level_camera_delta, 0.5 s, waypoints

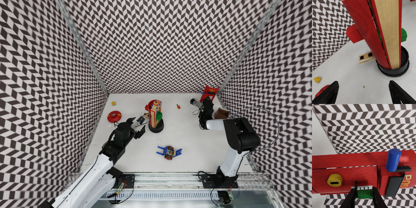R 400 630 556, 46 4 89, 0 -100 5, 27. L -113 604 336, 33 42 85, 76 41 -50, 77. Camera 797, -1 78 63, 100 1 0

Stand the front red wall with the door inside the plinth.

R362443393504422502473 L500500500500500500501
